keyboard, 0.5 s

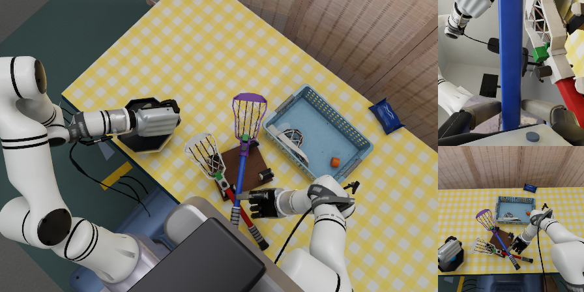R 52 944 83, -98 7 17, 9 99 14, 21, tips -10 78 127, -9 123 134, -15 89 80, -33 88 75, -52 93 72. L -162 919 326, -6 71 70, 96 24 -16, 63, tips -7 61 131, -6 143 139, 5 90 80, 22 91 75, 41 97 72. Camera 1110, 0 97 23, 100 0 0

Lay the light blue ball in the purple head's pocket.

R> x21 L> a25 f21 s5 k14 q13 l7 z7
